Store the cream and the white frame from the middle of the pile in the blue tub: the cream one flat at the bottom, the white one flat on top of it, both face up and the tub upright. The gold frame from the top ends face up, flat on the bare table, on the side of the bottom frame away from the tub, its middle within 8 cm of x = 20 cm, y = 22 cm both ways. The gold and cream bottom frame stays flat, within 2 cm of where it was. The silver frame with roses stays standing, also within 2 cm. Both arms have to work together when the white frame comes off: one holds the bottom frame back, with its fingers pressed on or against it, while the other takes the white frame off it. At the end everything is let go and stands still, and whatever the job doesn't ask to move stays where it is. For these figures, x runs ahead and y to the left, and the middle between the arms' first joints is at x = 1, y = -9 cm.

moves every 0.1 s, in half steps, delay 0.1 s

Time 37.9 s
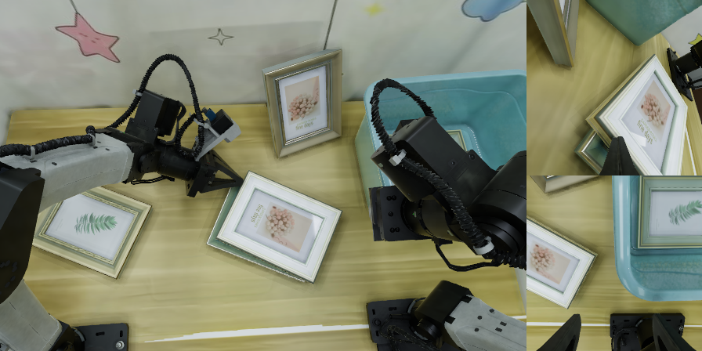C571 R549635273503597523600496505063 L497667298588546487520438424000

R427598460496556501500 L482554484494496520500
R415602471498556511500 L482554484494496520500
R418598476496560517500 L482554484494496520500
R420596476491564523500 L482554484494496520500
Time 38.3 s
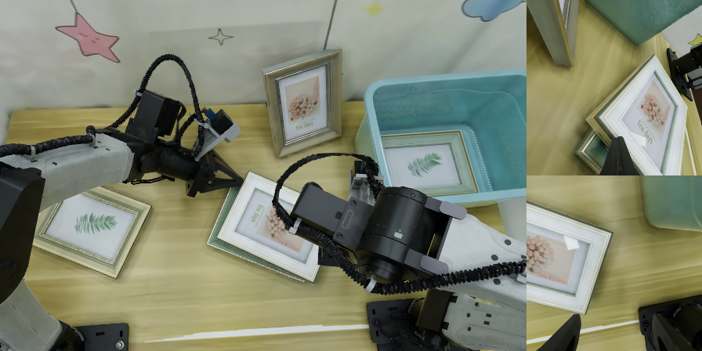C571 R538653265512598515598490485063 L497667298588546487520438424000

R438572480491556523500 L482554484494496520500
R449552483491548521500 L482554484494496520500
R465524490496532517500 L482554484494496520500
R480510492496522511500 L482554484494496520500
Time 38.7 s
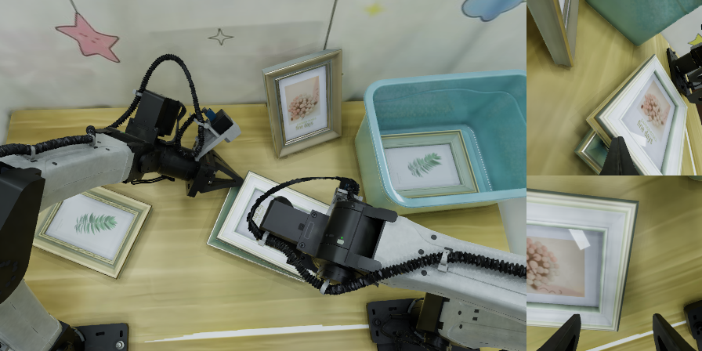C571 R530663263506599509593497464063 L497667298588546487520438424000

R492502492497514505500 L482554484494496520500
R498500492498510500500 L482554484494496520500
R503500493498508500500 L482554484494496520500
R503500493498506499500 L482554484494496520500
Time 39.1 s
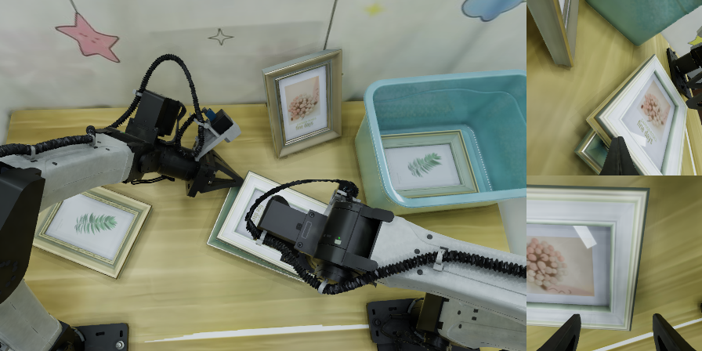C571 R529664263504600508592500461063 L497667298588546487520438424000

R504500493 L482554484494496520500
R504500493 L482554484494496520500
R505500495 L482554484494496520500
R505500495 L482554484494496520500
R504500493 L482554484494496520500
R505500495 L482554484494496520500
R505500495 L482554484494496520500
R505500495 L482554484494496520500
R505500495 L482554484494496520500
R505500495 L482554484494496520500
R505500495 L482554484494496520500
R505500495 L482554484494496520500
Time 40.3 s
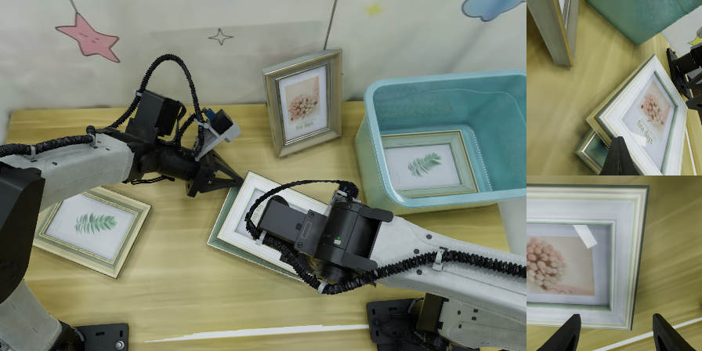C571 R529664263504600508592500460063 L497667298588546487520438424000

R505500495 L482554484494496520500
R505500495 L482554484494496520500
R505500497 L482554484494496520500
R506500499 L482554484494496520500
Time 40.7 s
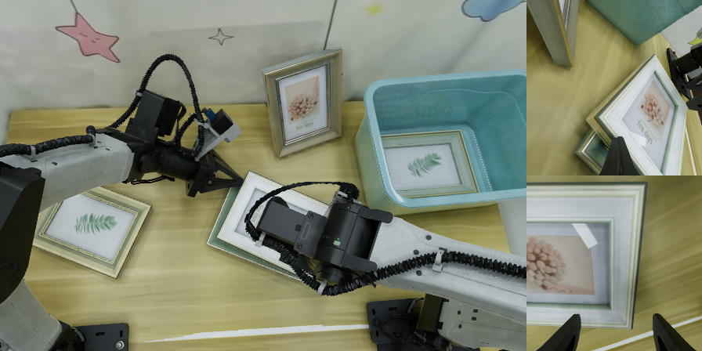C571 R529664263503600508591500459063 L497667298588546487520438424000

R506500499 L482554484494496520500
R506500499 L482554484494496520500
R506500499 L482554484494496520500
R506500499 L483538481494496520500
R506500499 L485520481494496520500
R506500499 L483508481494496520500
R504498499 L479494482494496520500
L468500487496496519500
L460502495501496514500
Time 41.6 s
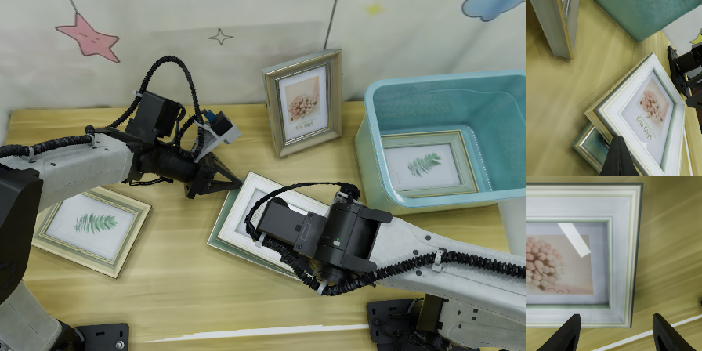C571 R529664262505600507591499459063 L496668296586549484524435428000

L469510501507498511500
L477522506510498508500
L486532501510500508500
L489544496506500509500
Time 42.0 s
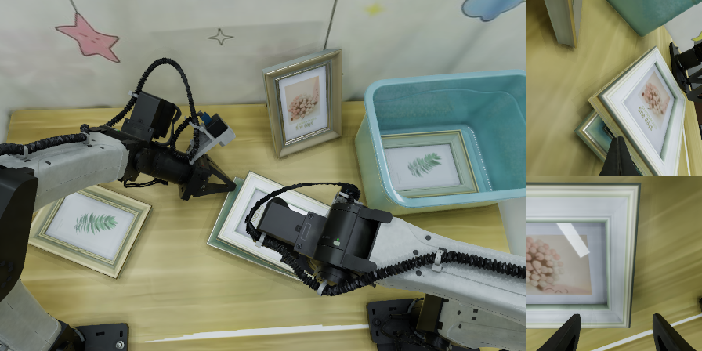C571 R529664262505600507591498459063 L494669296586549485524435428000

L489550496506498509500
L488550495504498509500
L489544496506498509500
L487548497504498509500
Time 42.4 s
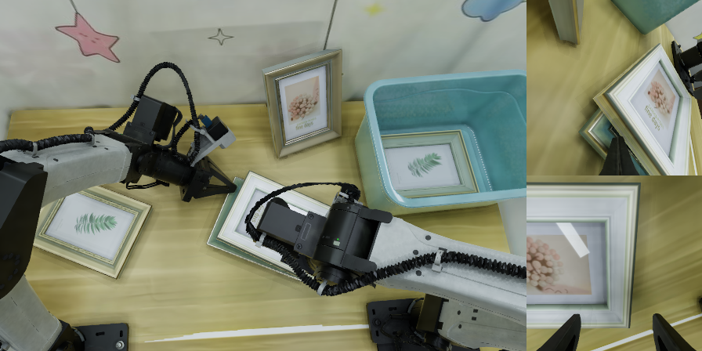C571 R530664262505600507591498459063 L494671296586548485523436426000

L486548493503498512500
L484548492501496514500
L481548490500496516500
L481548490500496516500
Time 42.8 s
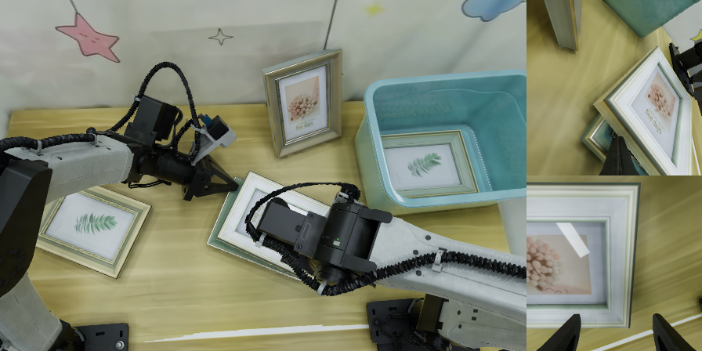C571 R530664262505600507591498459063 L495671297588546485521437425000

L481548488498496517500
L481548488498496517500
L481548488498496517500
L481548488498496517500
R500506500 L481548488498496517500
R502512500 L479546489498496519500
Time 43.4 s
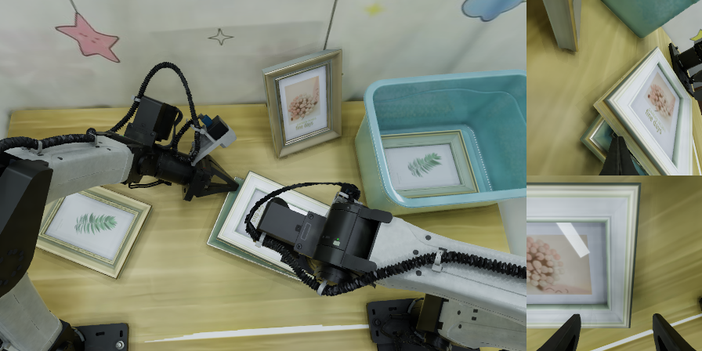C571 R529664262505600507591499459063 L495671297588546485520437425000

R504512499 L479546489498496519500
R506518501 L479546489498496519500
R508524500 L479546489498496519500
R506524499 L479546489496496519500
R504524499502500501500 L481546488496496519500
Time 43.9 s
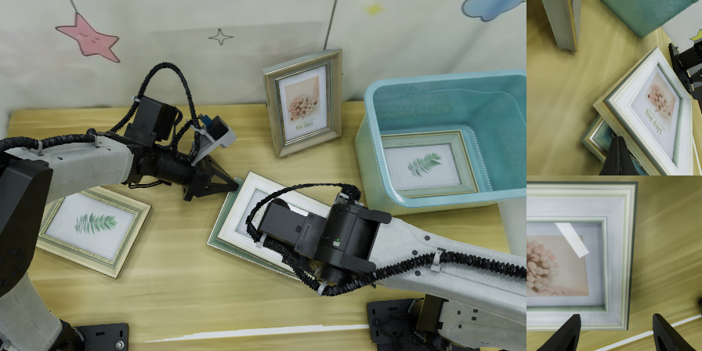C571 R531665262506600507591497459063 L495671297588545485520437425000

R502524501 L481546488496496519500
R502524501 L481546490496496519500
R501526504 L481546488496496517500
R497526505 L481546488496496517500
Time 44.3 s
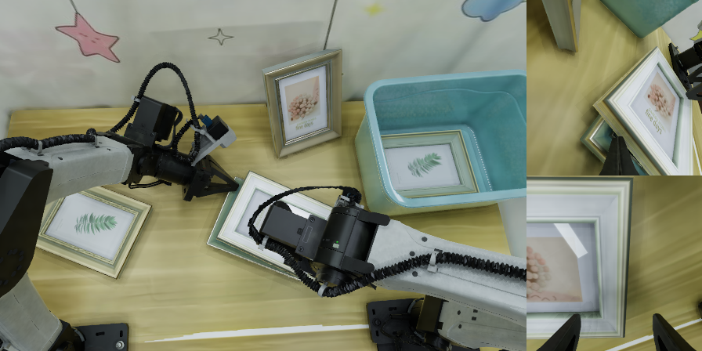C571 R531667262506600507591497459063 L495671297588545485520437425000

R499526502 L479546489496496519500
R499526502 L479548491496496519500
R499528502 L479546491496494519500
R499526504 L479546491498496519500
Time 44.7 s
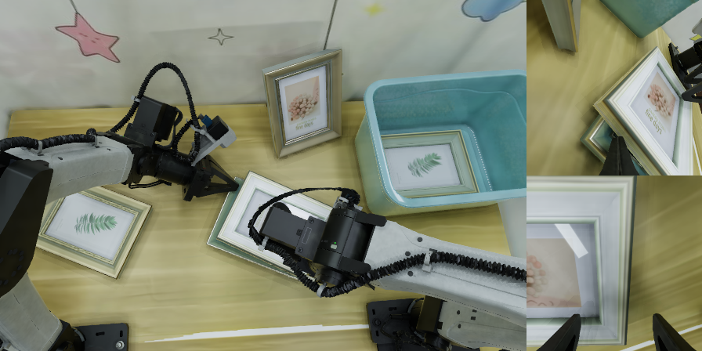C571 R531669262506600507591497459063 L495671297588545485520437425000

R501528504 L479546489496496519500
R499528504 L481546488496496519500
R499526502 L481546488496496519500
R499526502 L479546491496494519500
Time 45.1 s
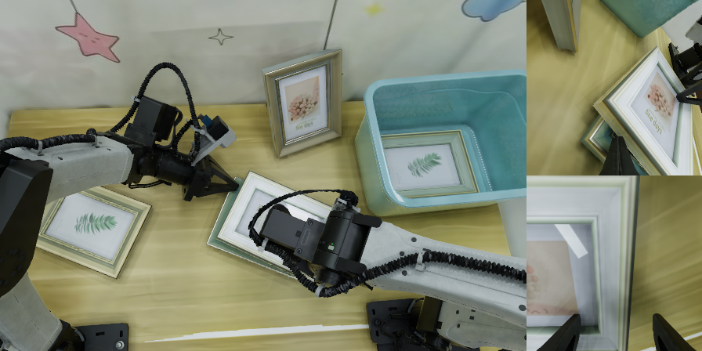C571 R531671262506600507591497459063 L495671297588545485520437425000

R500500500500500500500 L479546489496496519500
L481546488496496517500
L481546488496496517500
L481546488496496519500
R500504500 L479546491496494519500
R500506500 L479546491496494519500
R500506500500500500460 L481546488496496519500
R500506500500500500460 L481546488496496519500
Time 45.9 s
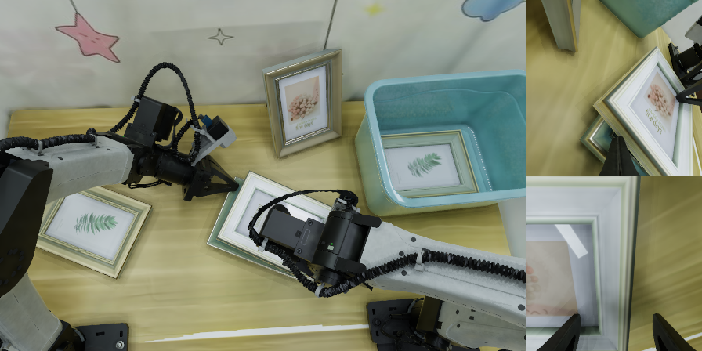C571 R531671262506600507591497459054 L495671297588545485520437425000

R500506500500500500460 L481546488496496519500
R502506500500500500474 L479546489496496519500
R502506500500500500474 L481546488496496517500
R502506500500500500474 L481546488496496517500
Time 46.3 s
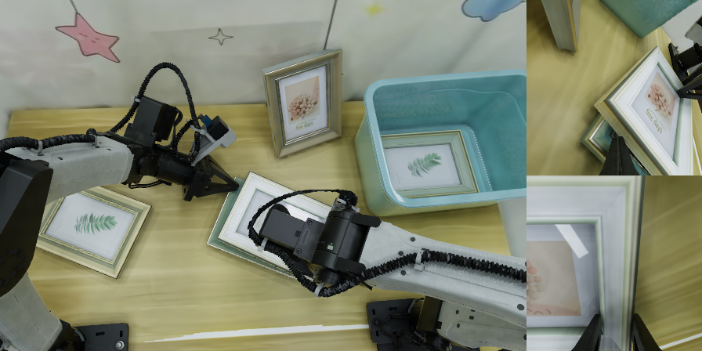C571 R531671262506600507591498459027 L495671297588545485520437425000

R503494497 L481546488496496519500
R503484497500500502490 L479548489496494519500
R505472497503500503490 L479546489496494519500
R507462496 L479546489496494519500
R506464499503502505490 L479546489496494519500
R499468502504502507490 L481546488494496520500
R493476504504502509490 L479546489494494520500
